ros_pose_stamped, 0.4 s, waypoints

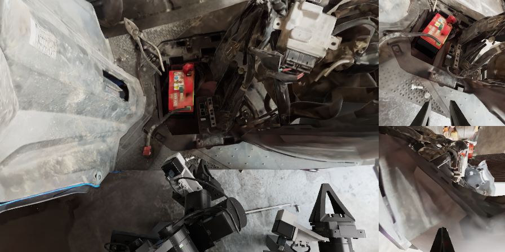R 221 -174 215, 97 10 -20, 21 -7 98, 0. L 243 91 121, 75 11 -65, 46 -79 40, 25. Camera 229 69 785, 17 8 -98, 11 -99 -6
right_pose: {position: {x: 0.2213, y: -0.1744, z: 0.2147}, orientation: {x: 0.544, y: 0.553, z: 0.488, w: 0.400}}
right_gripper: {position: 0.0000}
left_pose: {position: {x: 0.2426, y: 0.0908, z: 0.1205}, orientation: {x: 0.853, y: 0.309, z: 0.410, w: 0.087}}
left_gripper: {position: 0.0255}

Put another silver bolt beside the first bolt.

finished: true
